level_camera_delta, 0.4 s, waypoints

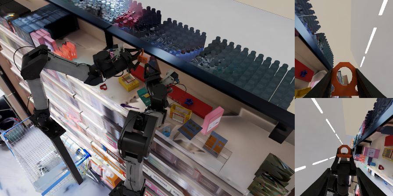R 1 702 776, -31 -20 93, 7 97 23, 62. L -33 686 868, 83 -15 54, -5 -98 -19, 52. Camera 1023, 0 75 66, 100 0 0

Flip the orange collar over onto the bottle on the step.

R509505486499499501501 L511515535504497521458
